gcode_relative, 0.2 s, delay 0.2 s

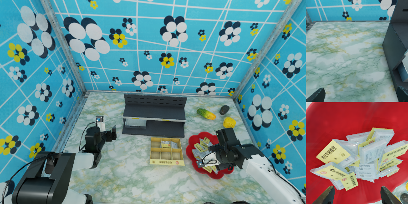R 237 -266 92, 32 1 -95, 89 33 30, 60. L 388 304 82, 92 2 -40, 3 -100 1, 93. Camera -51 45 797, 67 0 -74, 3 -100 3

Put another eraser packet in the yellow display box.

T1 G91 G1 X0.4 Y-0.2 Z-0.9 A-0.1 B-0.2 C-0.1 S60.3
